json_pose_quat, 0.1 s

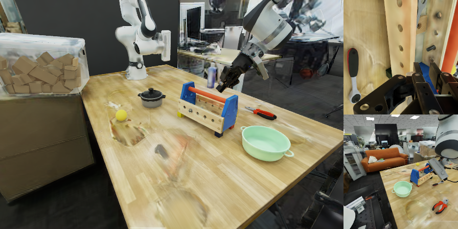R 660 -26 147, 25 62 -75, 0 77 64, 19. Camera 217 594 426, 69 -53 -49, -61 -79 -1
{"arm": {"position": [0.660, -0.026, 0.147], "rotation": [0.117, 0.041, 0.934, 0.336], "gripper": 0.019}}

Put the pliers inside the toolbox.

{"arm": {"position": [0.634, -0.096, 0.145], "rotation": [0.006, 0.036, 0.974, 0.226]}}
